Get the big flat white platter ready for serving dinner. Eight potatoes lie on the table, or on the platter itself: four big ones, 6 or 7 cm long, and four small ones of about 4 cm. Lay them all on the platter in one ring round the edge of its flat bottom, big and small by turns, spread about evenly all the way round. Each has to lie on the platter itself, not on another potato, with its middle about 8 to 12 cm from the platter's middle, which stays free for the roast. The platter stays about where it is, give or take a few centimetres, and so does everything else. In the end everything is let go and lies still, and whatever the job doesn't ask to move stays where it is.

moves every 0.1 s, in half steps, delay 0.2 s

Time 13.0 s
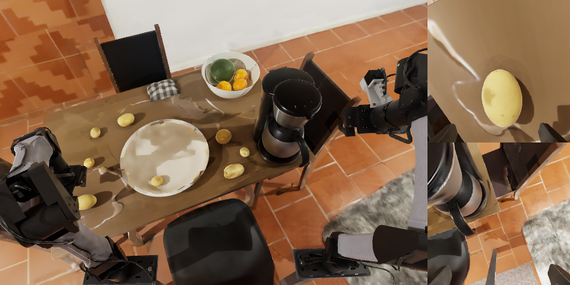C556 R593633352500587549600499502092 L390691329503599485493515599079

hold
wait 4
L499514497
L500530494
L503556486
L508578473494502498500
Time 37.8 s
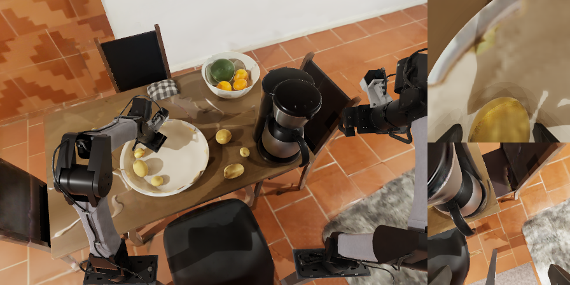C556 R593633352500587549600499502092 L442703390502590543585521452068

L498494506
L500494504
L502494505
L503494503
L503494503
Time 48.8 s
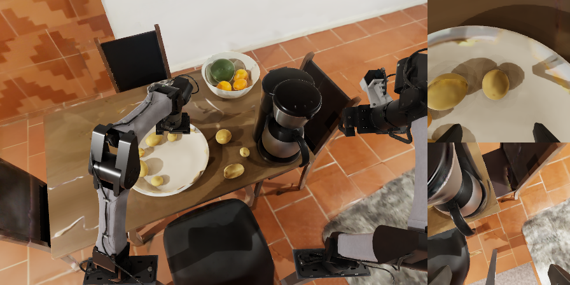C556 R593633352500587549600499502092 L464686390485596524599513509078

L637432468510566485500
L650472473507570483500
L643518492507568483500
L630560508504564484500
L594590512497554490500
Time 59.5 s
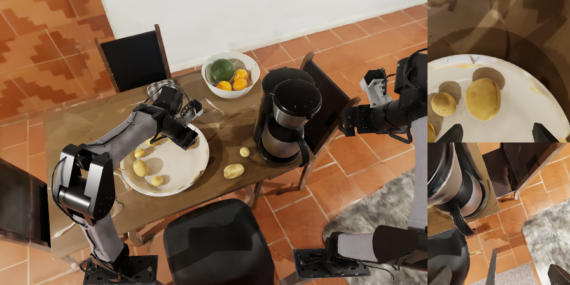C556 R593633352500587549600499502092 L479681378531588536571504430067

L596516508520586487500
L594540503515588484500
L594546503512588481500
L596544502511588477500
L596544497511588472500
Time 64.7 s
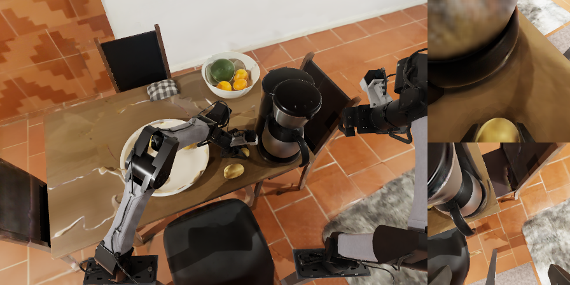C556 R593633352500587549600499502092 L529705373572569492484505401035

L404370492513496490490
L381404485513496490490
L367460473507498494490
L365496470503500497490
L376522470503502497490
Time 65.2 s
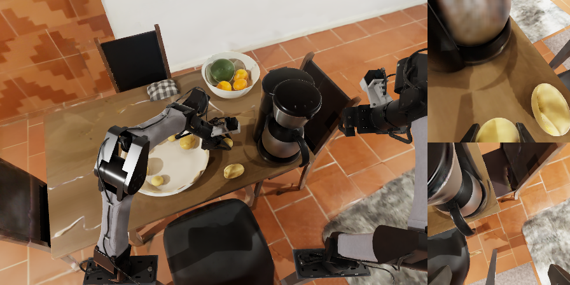C556 R593633352500587549600499502092 L506686371573569499493505400035

L388534473505502493490
L414532477509506493490
L436526483513506490490
L464520492517508490490
L478520496515508489490
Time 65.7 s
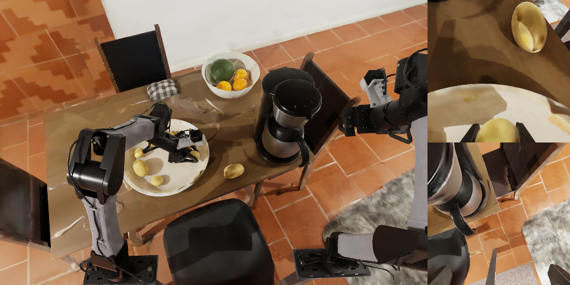C556 R593633352500587549600499502092 L483698365570571498499499400035

L494512498513508490490
L503510499508508490490
L506504500506508491490
L508502501503506493490
L508498501503506493490
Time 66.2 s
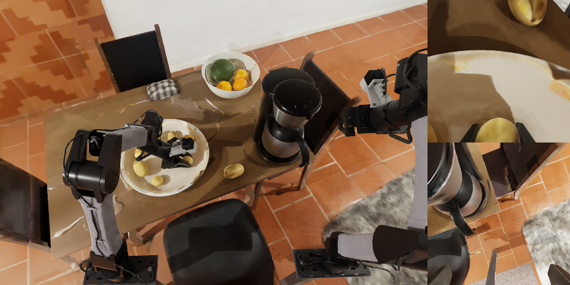C556 R593633352500587549600499502092 L477703364571570501497505400035

L508496501503504493490
L513496499503504493490
L517498496501504492490
L516498493500504494514
L513498494500504496512
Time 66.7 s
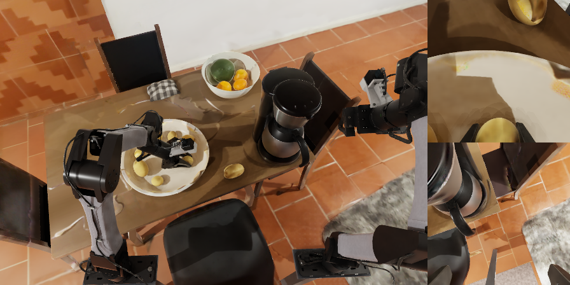C556 R593633352500587549600499502092 L477704365572569502497506400035

L510498496500502496510
L510496497
L510496497
L510496497
L508496497
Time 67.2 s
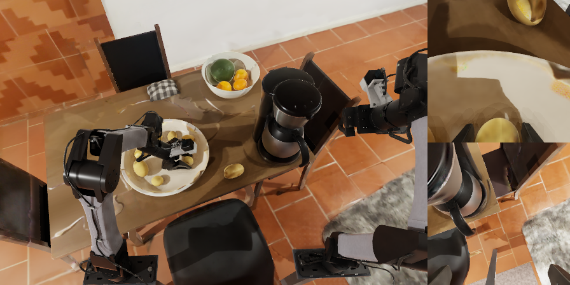C556 R593633352500587549600499502092 L478704364572569502496506400046

L508498497
L505500498
L503500497
hold
hold
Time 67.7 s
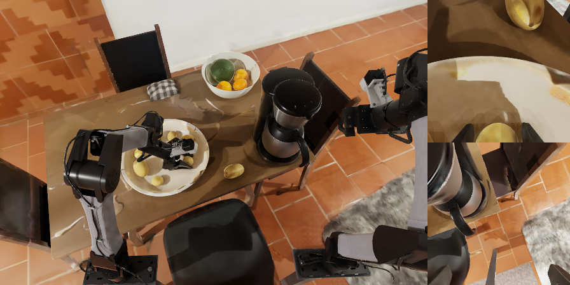C556 R593633352500587549600499502092 L479703364574568501496507400046

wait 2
L499460502505500498500
L499418502510500496500
L524378494509498504500
L548346493513494511500
L580356493504484534532
L592382491494472554532
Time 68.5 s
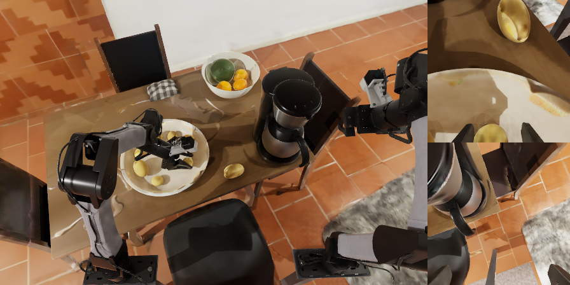C556 R593633352500587549600499502092 L481694360573568499495504400046

L599442494484460567516
L598488502479452574500
L577546513480450567500
L554580521483454558500
L522570526493462540500
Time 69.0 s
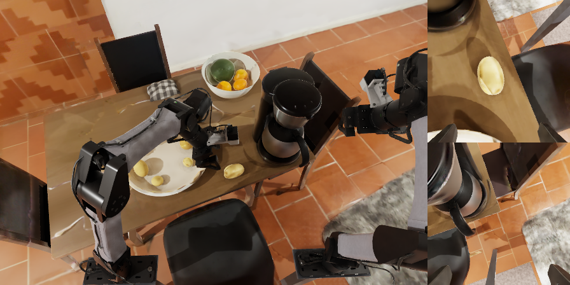C556 R593633352500587549600499502092 L506678352547588493502490400078

L508546529501472524500
L499514530508482512500
L499496530510490506500
L499492525511494504500
L499490523511496504500
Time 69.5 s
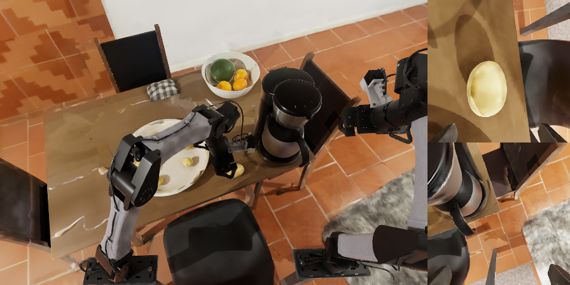C556 R593633352500587549600499502092 L512691352529595489521483404078

L499492523509498504500
L500492522509498504500
L498494516507498503500
L496498509
L498498506
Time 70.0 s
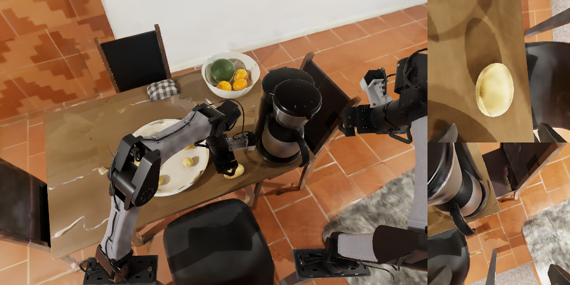C556 R593633352500587549600499502092 L512690354528596493523486404078

L500498504
hold
hold
hold
hold
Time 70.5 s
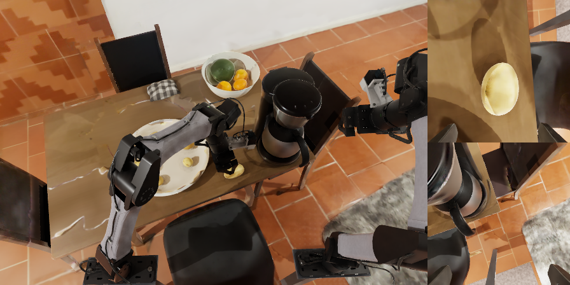C556 R593633352500587549600499502092 L512690355527596495524488404078

hold
L507516498
L515532500498498499500
L525558497498496499500
L525580491
L516578482494496504500
L504566480493498508500
L496540483495498507500
L494524487
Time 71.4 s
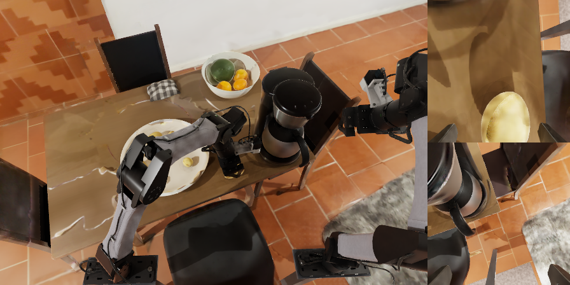C556 R593633352500587549600499502092 L518701356529596496525489404078

L492518488
L492516488
L492516488
L492516488
L493510491
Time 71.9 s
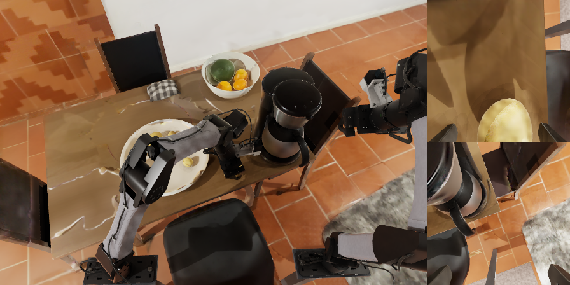C556 R593633352500587549600499502092 L518702356528596496526489404078

L498504495
L499502497500500500460
L501500498501500498460
L500498500500500500460
L497498501500500500460
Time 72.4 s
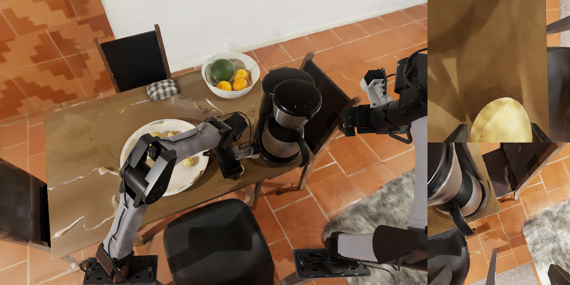C556 R593633352500587549600499502092 L517704355527596495526488404047

L499498502500500500460
L500498500500500500460
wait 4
L499454504504500495490
L498410506508500490490
L470376505508492490490
L453346511514484486490
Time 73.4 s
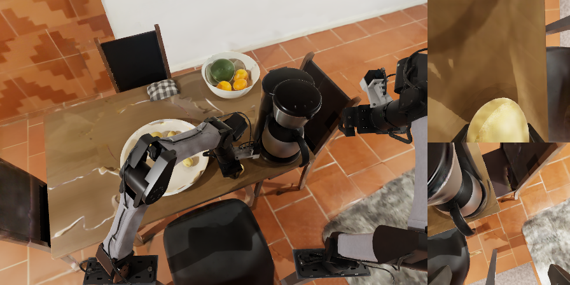C556 R593633352500587549600499502092 L516704354525597494526487404047

L415358514515466484490
L379392508511452489490
L354456498501442496490
L350496499497436501490
L360530494497438503490
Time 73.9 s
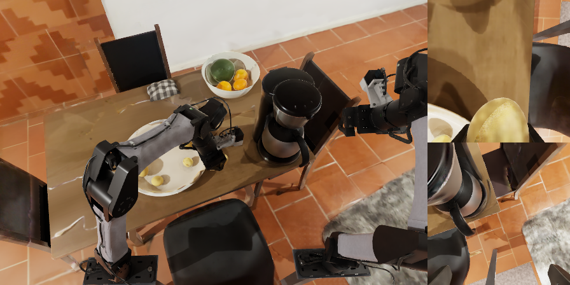C556 R593633352500587549600499502092 L500683352529596502542489410047

L370544496497442501490
L398550496500454500490
L419550498503462499490
L451546500503476497490
L468542500503484497490
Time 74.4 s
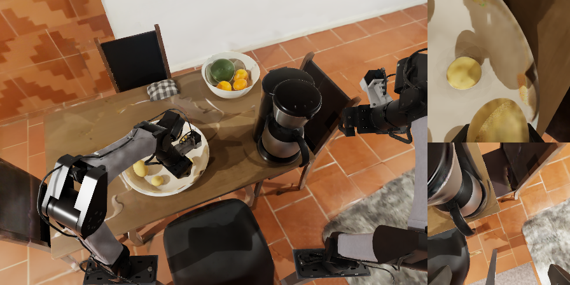C556 R593633352500587549600499502092 L472695351524597510574488434047

L485528505503492497490
L492520503
L495510507
L494506504
L496502505
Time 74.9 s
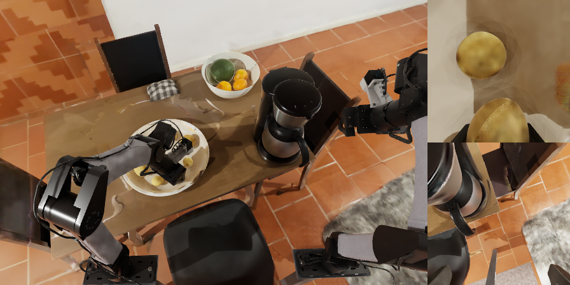C556 R593633352500587549600499502092 L469702350524596512577489438047

L496502505
L501502503
L504502501
L504502500500498500514
L504502500500498500512
L502502501500498500510
hold
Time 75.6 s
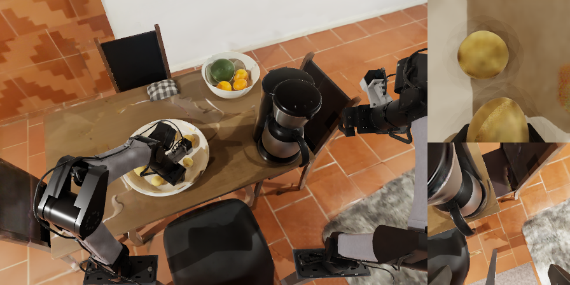C556 R593633352500587549600499502092 L469702350524596512578488439059

hold
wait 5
L495468502505500498500
L490434504510500496500
L472394500512494496500
L460362503519486497500
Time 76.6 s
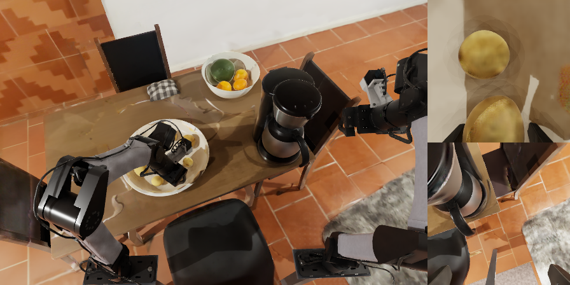C556 R593633352500587549600499502092 L468701349523597511579488440059

L445358515519464506500
L435370517516444513500
L430390520513438516533
L429402521513440516533
L442418522513456510516
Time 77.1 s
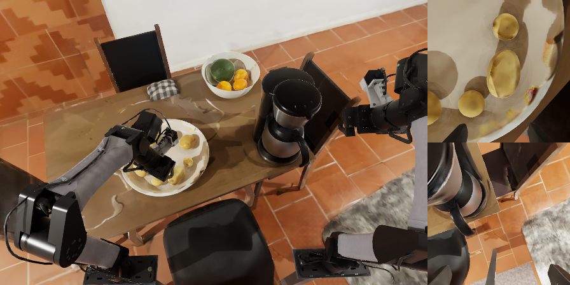C556 R593633352500587549600499502092 L459682346517597516588492454067

L453430520515470506500
L470448516512484503500
L482460512513492501500
L489466511511494500500
L492468510511496500500
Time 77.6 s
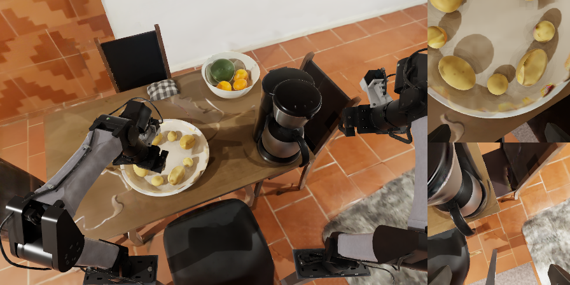C556 R593633352500587549600499502092 L451673348506598519597499474091

L492468510511496500500
L492468510511496500500
L493472508509498499500
L496482505
L499494502
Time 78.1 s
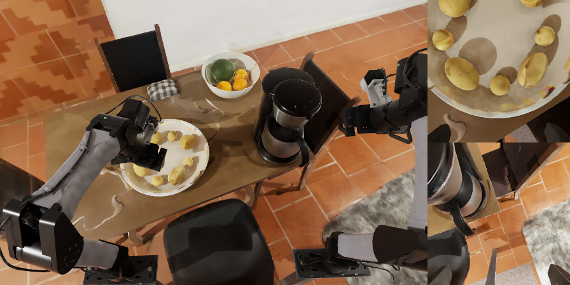C556 R593633352500587549600499502092 L450671349506597523597500475091

hold
hold
hold
hold
hold
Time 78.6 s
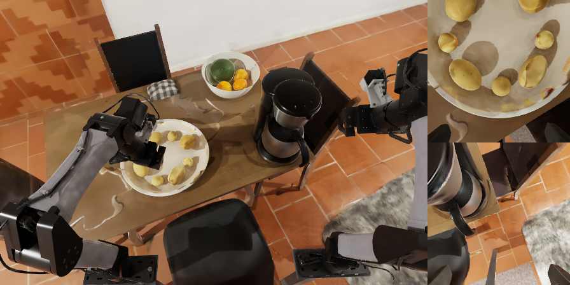C556 R593633352500587549600499502092 L450669349506597524597500476091

hold
hold
hold
hold
hold
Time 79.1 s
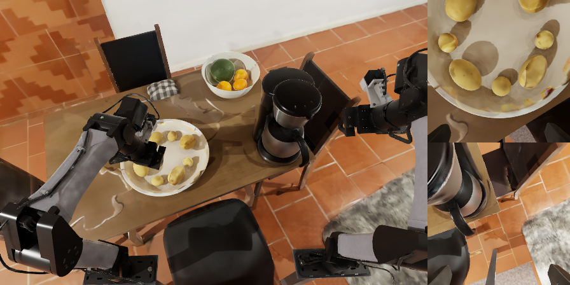C556 R593633352500587549600499502092 L450669349506597524597500476091

hold
hold
hold
hold
hold
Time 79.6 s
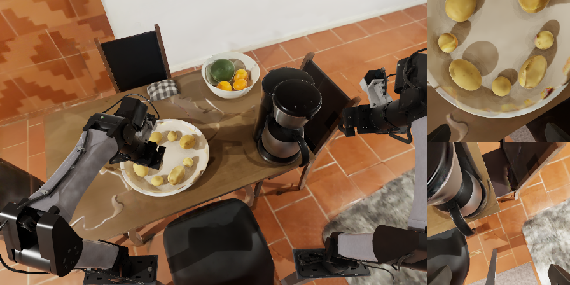C556 R593633352500587549600499502092 L450669349506597524597500476091

done
